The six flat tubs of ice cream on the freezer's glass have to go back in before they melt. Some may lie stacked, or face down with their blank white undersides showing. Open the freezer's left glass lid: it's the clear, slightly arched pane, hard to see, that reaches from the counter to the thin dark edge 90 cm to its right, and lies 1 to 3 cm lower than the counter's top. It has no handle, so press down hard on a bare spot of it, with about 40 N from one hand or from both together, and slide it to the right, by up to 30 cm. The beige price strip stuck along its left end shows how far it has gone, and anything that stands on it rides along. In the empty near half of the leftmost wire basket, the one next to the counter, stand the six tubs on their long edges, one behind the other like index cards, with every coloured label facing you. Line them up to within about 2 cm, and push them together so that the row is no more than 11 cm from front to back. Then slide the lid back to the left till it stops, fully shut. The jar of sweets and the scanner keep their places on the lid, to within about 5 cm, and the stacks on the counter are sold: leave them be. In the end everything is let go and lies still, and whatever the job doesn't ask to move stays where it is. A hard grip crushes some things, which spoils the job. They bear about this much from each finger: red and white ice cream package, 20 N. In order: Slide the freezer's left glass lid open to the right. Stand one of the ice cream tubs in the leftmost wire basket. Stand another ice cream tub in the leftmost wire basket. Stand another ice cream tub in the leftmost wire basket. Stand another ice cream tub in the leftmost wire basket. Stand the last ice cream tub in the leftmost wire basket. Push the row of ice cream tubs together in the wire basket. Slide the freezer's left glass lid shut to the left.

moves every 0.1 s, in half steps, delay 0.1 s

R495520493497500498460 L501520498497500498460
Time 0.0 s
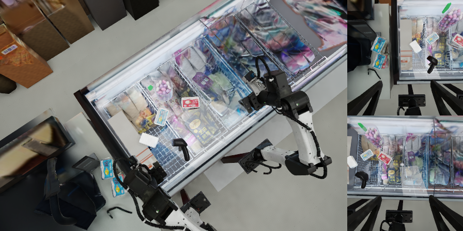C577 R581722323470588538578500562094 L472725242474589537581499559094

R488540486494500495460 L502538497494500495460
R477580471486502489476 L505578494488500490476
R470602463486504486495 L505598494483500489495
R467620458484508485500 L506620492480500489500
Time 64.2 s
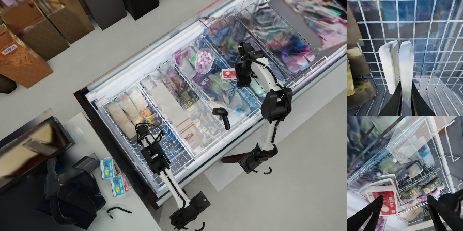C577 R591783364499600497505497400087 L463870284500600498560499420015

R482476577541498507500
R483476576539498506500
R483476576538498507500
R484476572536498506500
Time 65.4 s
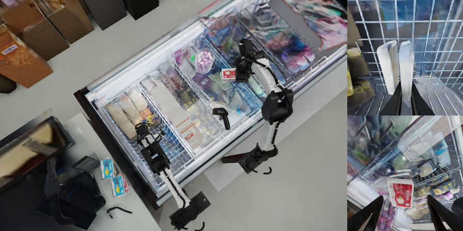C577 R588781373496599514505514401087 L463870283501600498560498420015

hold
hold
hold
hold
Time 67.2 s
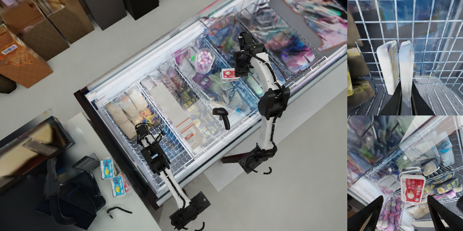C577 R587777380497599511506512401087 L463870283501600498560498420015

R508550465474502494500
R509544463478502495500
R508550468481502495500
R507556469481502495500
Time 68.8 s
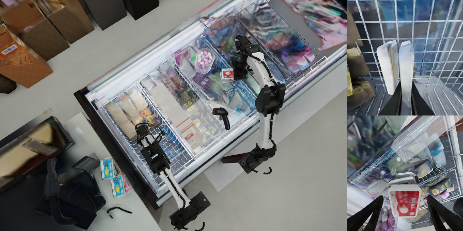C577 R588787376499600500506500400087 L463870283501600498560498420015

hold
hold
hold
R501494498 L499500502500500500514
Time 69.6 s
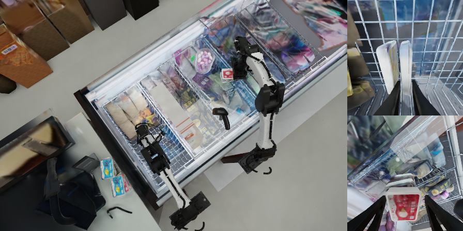C577 R588788376499600500506500400067 L463870283501600498560498420023

R501492498 L457500473502488501500
R501490498500500500491 L440500460502482501500
R498490499500500500491 L423500449502478501500
R500492500500500500495 L439466467502484501500
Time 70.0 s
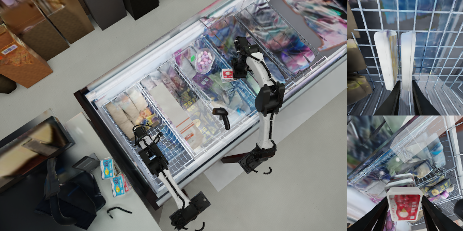C577 R588788376499600500506500400060 L457870279501600498566497425023

R501492498 L462434490502492501500
R502474494504500501500 L493388502
R502456488509500502500 L515358507
R489432468515488507500 L547352486
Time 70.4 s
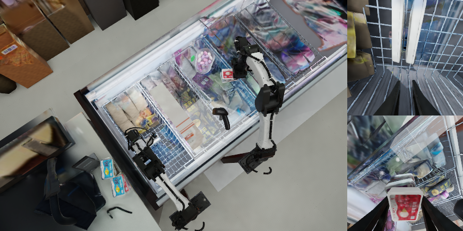C577 R588788375499600500506500400060 L453855276500600499569499428023

R476408450522478515500 L568360473
R440408437529452528500 L584372459495496496540
R400422433533428539500 L583378457497492495540
R375446423529412547500 L579372466497478488528
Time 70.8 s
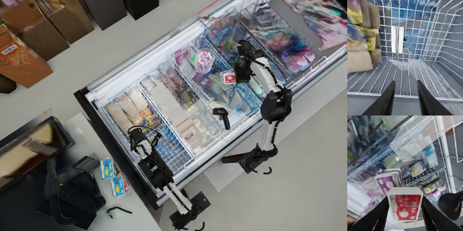C577 R585778362494600504520505402060 L464831272500600499569499427062

R363462421527404550500 L577366472496466479509
R364466420527400552500 L575360483495446468505
R364460420527400555500 L583360482491432457500
R364458417531400558500 L587358485490420448500
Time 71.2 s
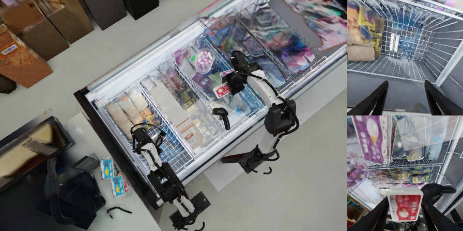C577 R567776346474597500559516421060 L474807270509600501582493443071

R362460413531400561500 L585350496490414446500
R363470408531400561500 L590344500491408444500
R364476407531400563500 L593342505491404441500
R366482405532400566500 L609358521490400436500
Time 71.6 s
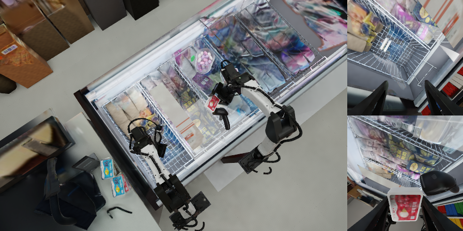C577 R550776330457589488583534457060 L485783270529595509594473481071

R369482405532402569500 L622374539491398434500
R369482405532402569500 L638406562491398434500
R367484404531402571500 L642426578493400435500
R378490410526410567500 L622472577494418447500
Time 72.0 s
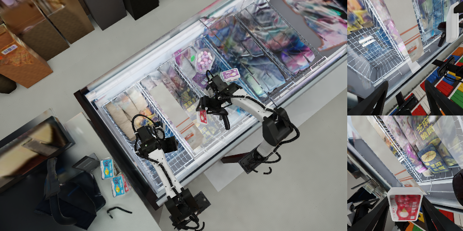C577 R532777314446580473582557502060 L505766276547585525582448525071

R391500415521416560500 L590504582497434459500
R415496437516434551500 L557534582503456474500
R427486457514448547500 L542550579507472485500
R445472482510468542500 L528548571511484493500
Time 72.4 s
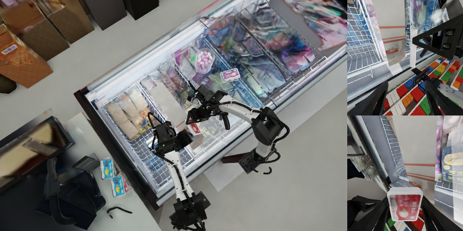C577 R522782301447573457568567530060 L520769282552579531564439547071

R455468495508480537500 L522548566511490496500
R467470499505486529500 L509540553510494498500
R470472499504488527500 L500534541507496498500
R471472497503490525500 L497526533507496498500
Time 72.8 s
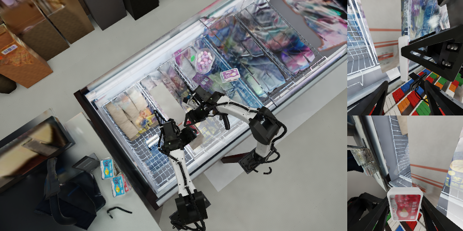C577 R520781301445572456563569536060 L523772286552578535562438548071

R473474499501492524500 L495524529506498499500
R476476498501492521500 L497524526506500499470
R481482498500494516500 L497524523506500499470
R487486500500496510500 L499520520504500498485
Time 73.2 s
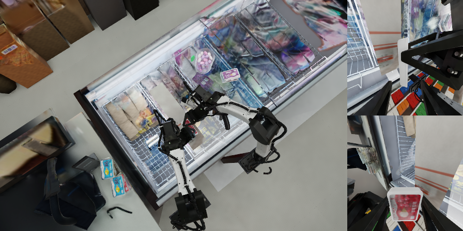C577 R517779301441567455555574538060 L523773288551578537561437548042

R493494499 L499512514
L500502510
L501498506
R501504498
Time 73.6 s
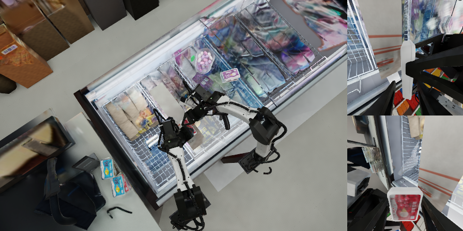C577 R516777301439565454553576539060 L523775290552577538561436547042

R503504500
R503504500
R503504500
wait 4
L501500498499500502477
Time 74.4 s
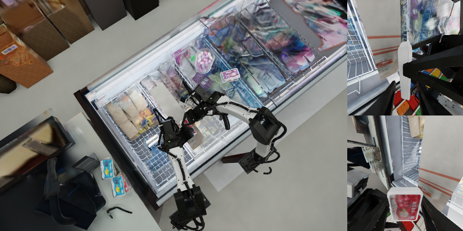C577 R516777301440565454553576539060 L523775290552576538560436547042

L501500498499500502477
L501500498499500502488
hold
L500500500499500502492
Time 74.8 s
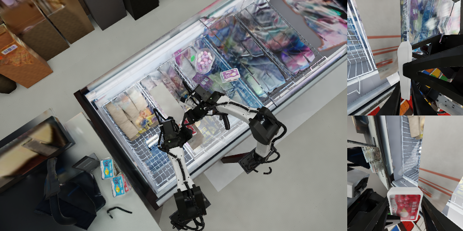C577 R516777301440565454553576539060 L523775290552577538561436547019

L500500500500500500493
hold
hold
R503502500501500498534
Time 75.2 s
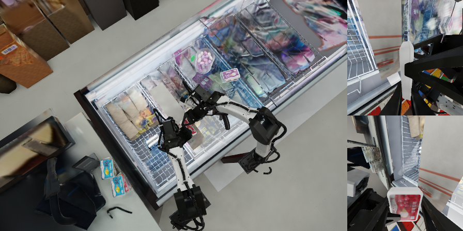C577 R516777301440565454553576539060 L523775290551577538561436547015

R503502500501500498534
R514488508501500498519
R526476518
R550460543499510494500 L485500493502510504500
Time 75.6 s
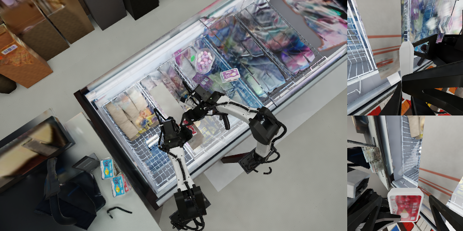C577 R516777301440566454553576539093 L523775290552577538561436547015

R574446567499522492500 L472502488502522510500
R598452592496546479500 L443506475504542521500
R612458600494566469500 L417504467506560531500
R617464607493580461500 L393504451507578542500
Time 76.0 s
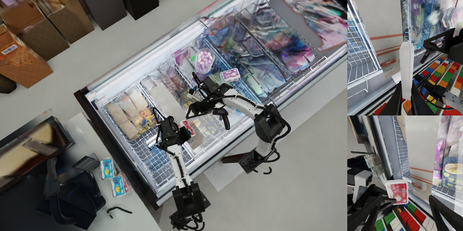C577 R528773315437569464565572525093 L518776289552579532570439536015

R621478607488588454500 L383510435506592551500
R626492606483592451500 L383526422502600555500
R627498607482594449500 L381538418499606556500
R626494614486596450500 L385566423496608556500
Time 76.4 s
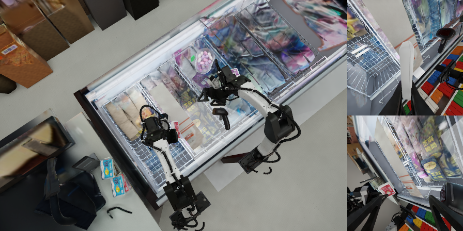C577 R545772332442580485581557487093 L500779284542589518590457498015

R627494617487598449500 L383588432496608556500
R631504615484598449500 L387612446496604556500
R633518612480600448500 L389628460499600556500
R638530606477602446500 L394644469500592551500
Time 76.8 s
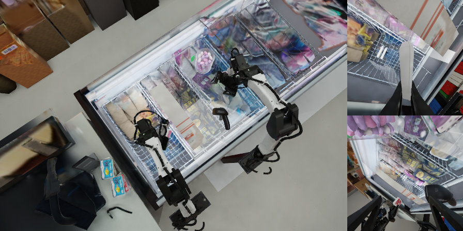C577 R561770353456590506575540448093 L486794277526597503586479454015

R642530604477602446500 L395650477500584548500
R634522592478596447500 L404652485500568541500
R628518580480590451500 L415654491500556536500
R609514549481572459500 L433656495497538526500
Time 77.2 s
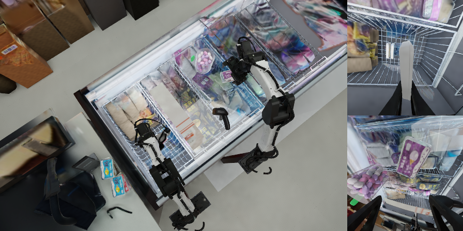C577 R577773372480597513550522416093 L476818275511599498567491427015

R591512524482556465500 L447658496493524518500
R567510500486538473500 L458642495492514514500
R548506488488524480500 L459624500493508512500
R539506483490516484500 L455582508497504513500
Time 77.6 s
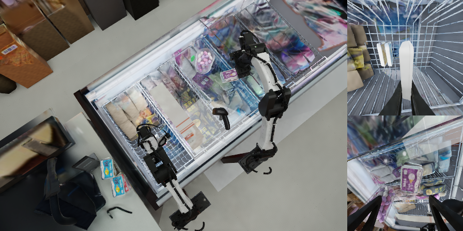C577 R584774377491599512533514407093 L474844274510599493560489421015

R534504486493510487500 L457556509500502513500
R530504491494508488500 L464528500498502512500
R531504494494508488500 L468512492495502509500
R526502493496506489500 L473506486493502509500
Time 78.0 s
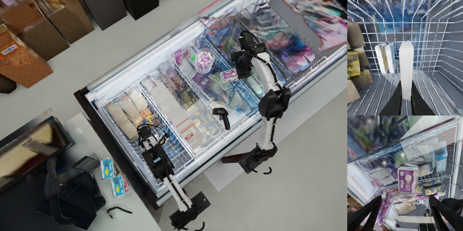C577 R586774376494599510531511406093 L472850277508600496560492420015

R519502495496504492500 L474504484493502509500
R511502496 L477506481491500508500
L478506480491500508500
L481506482492500507500
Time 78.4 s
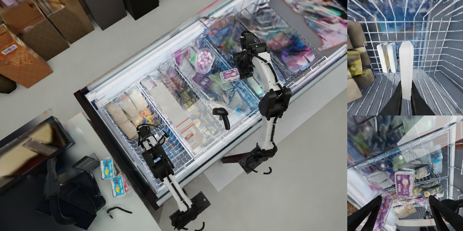C577 R589775376498600508530509405093 L470851277506600495560493420015

L488504486492500504500
L495500491
L502498494
L506498492
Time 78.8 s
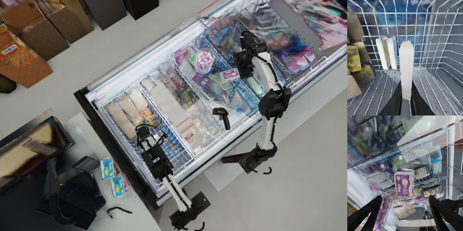C577 R589775376498600508530509405093 L468851276503600494560493420015

L508498493
L507498495
L504498498
hold
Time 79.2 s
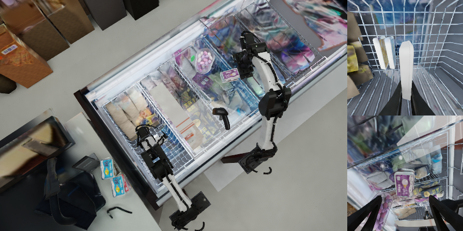C577 R589775376498600508530509405093 L469851275504600492560491420015

hold
hold
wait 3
R498518503497500500493 L502516504
R498536503494500501493 L502534504
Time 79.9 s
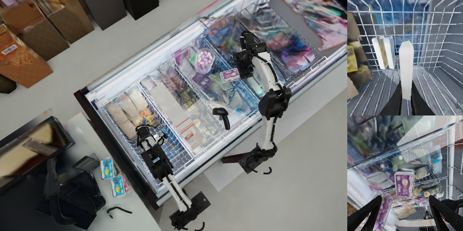C577 R589775376498600508530508405091 L468851275504600492560491420015

R496560505490500500500 L503560505503500500500
R497568507488500498500 L503572502
R495558509491500498500 L501562508
R496540512 L496550515507500503500
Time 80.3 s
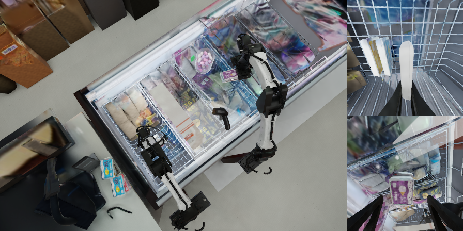C577 R589786375500600500530500405087 L470861273506599489560487421015

R496520512 L491538524511500506500
R496510512 L493536525511500506500
R496512512504500501500 L495532519509500505500
R495518509 L494528521509500505500
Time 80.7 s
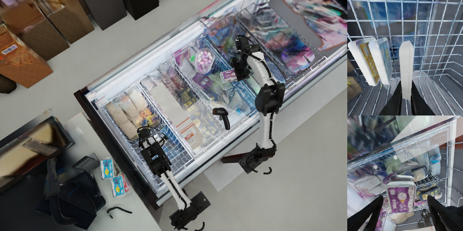C577 R589788376500600499530499405087 L469865274505599490560490420015

R497524507 L493522525511500506500
R497526507 L490518528512500507500
R496522505 L489516530513500506500
R498520503 L490516528513500506500
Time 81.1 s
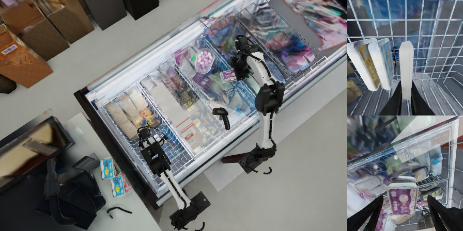C577 R589789377500600500530500405087 L468867275503600493560492420015

R497518500 L490516528513500506500
R497516500 L494514523511500506500
R497516500 L497512520509500505500
R497516500 L497510516507500503500
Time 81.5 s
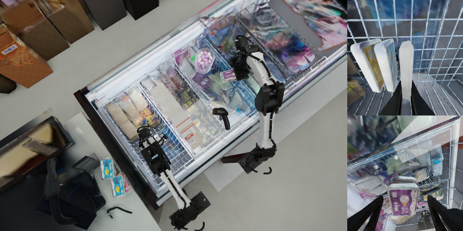C577 R589789377500600500530500405087 L467869277502600495560495420015

R497514500 L497508516507500503500
R497508500 L499508514507500503500
R497504500 L500506513506500502500
L502504510
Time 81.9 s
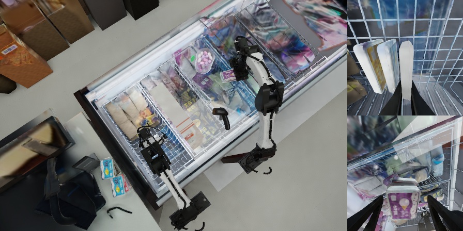C577 R589791377500600500530500405087 L466869278500600497560498420015

L503502505
L504502501
hold
hold
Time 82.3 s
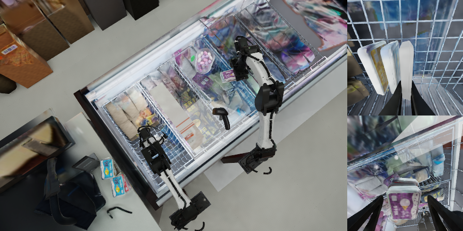C577 R589791377500600501530501405087 L467870279500600498560499420015

hold
hold
R501500498500500500478 L502500497500498497508
R501500498500500500478 L502500497501498498508
R500500500500500500489 L502500497501500498505
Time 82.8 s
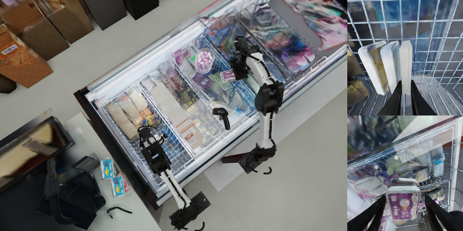C577 R589791376500600500530500404066 L467870279500600498560499420022

hold
R500496503502500501491 L481500482498492499500
R500496503502500501491 L459500468498486499500
R499496502502500501495 L444500455498480499500
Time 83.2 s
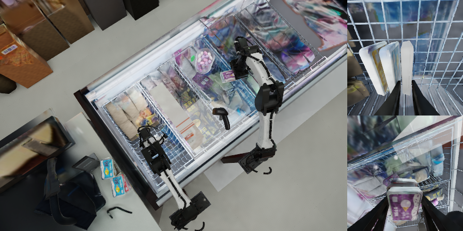C577 R589791376500600500530500404061 L466870279500600499561499420022

L428500443498476499500
R501476496506500502500 L446468462498482499500
R502456491510500503500 L468436485498492499500
R488430470515490510507 L497386500
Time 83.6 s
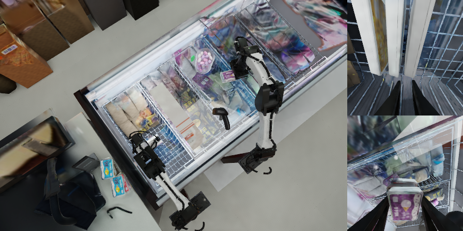C577 R589791376500600500530500404060 L457870270501600498570498428022

R472402455522478515500 L510338513
R431394432525454530500 L522304517
R393396422527430542500 L537300514506500505500
R363416408524412550500 L558314495502496501540
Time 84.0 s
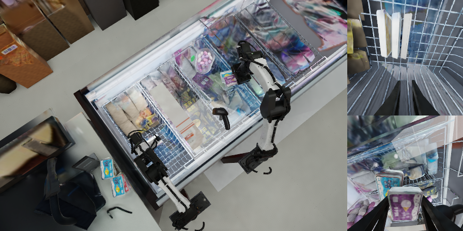C577 R585782364493600504542506409060 L460846271500600499569499428022

R353432403522404553500 L571328482497492495540
R354440398520402555500 L573334479496476486529
R356438395521400557500 L573330479495462478510
R356442395524400560500 L573324482493444467505
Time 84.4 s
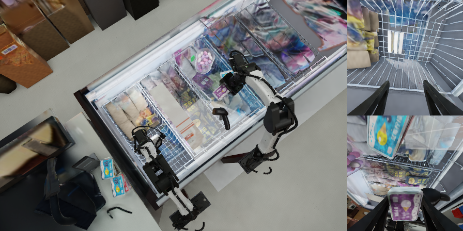C577 R565778345471596497575520437060 L470822271503600501574498433071

R354448391524400563500 L579322481493430458500
R354460388524400566500 L581318488492420453500
R355468387525402568500 L583310492492414450500
R355472387525402571500 L588308496493410445500
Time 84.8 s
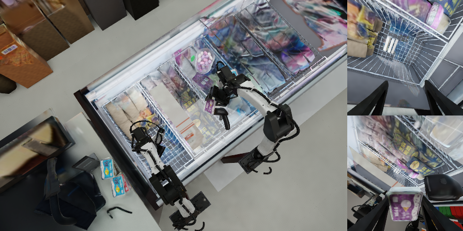C577 R545779326455587481588541478060 L479799271522598504591481463071

R357472388525404574500 L594308498491408444500
R364470398524408573500 L612326510492402440500
R374478404520416567500 L628344526492398440500
R401486426515432555500 L643372548493400438500
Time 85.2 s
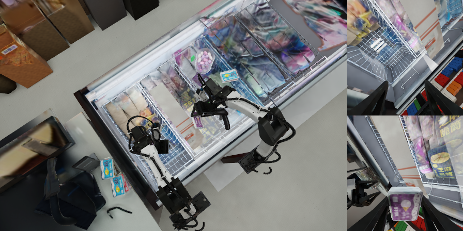C577 R526779308445576465575563521060 L492777274541590517591458506071

R423484446511448547500 L651398562495402439500
R447472473508466537500 L626444560496422451500
R461464492508480532500 L594476565500438464500
R468460502506488528500 L561504564506458479500
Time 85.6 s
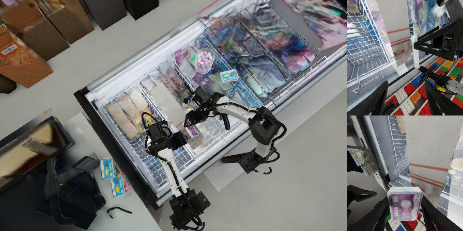C577 R520782300446571456563569535060 L515769281553580528568441542071

R471462505503490525500 L545518562510474490500
R473462504502492522500 L532516556515484497500
R473462502502492522500 L523514552516490500500
R476468501502494520500 L510506539514494501500
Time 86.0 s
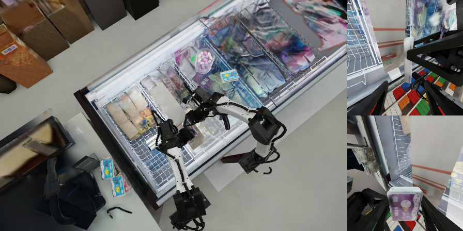C577 R518780300443569455559572537060 L523775287553578533561438549071

R484476500502496514500 L503500528512496502500
R492484501501498508500 L498496519509498502500
R496488502 L499494514509500502500
R499492502 L500496510507500503470
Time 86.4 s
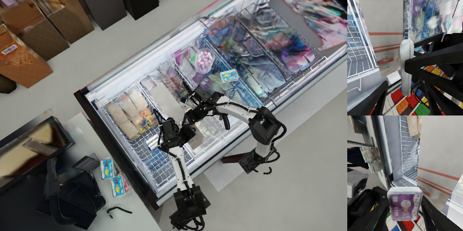C577 R516778300440566454553575538060 L523775289552577536560437549071

R500494500 L500496510506500502470
L499496507506502502485
L499494504
L499496502
